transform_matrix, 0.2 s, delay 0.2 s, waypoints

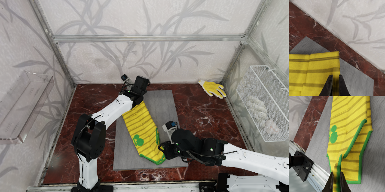R 153 -22 193, 39 60 -70, 40 -79 -45, 11. L 491 97 217, 82 7 -57, 39 -80 46, 11. Camera -145 65 897, 65 -2 -76, -2 -100 0
right matrix: 0.827 0.405 0.391 0.153 0.107 -0.795 0.597 -0.022 0.552 -0.452 -0.700 0.193; gripper: 0.011
left matrix: 0.425 0.393 0.816 0.491 0.598 -0.798 0.073 0.097 0.680 0.457 -0.574 0.217; gripper: 0.011

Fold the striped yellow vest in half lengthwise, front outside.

right matrix: 0.775 0.420 0.473 0.167 0.187 -0.867 0.462 -0.047 0.604 -0.270 -0.750 0.159; gripper: 0.000
left matrix: 0.431 0.417 0.800 0.498 0.534 -0.833 0.146 0.079 0.727 0.364 -0.582 0.183; gripper: 0.000
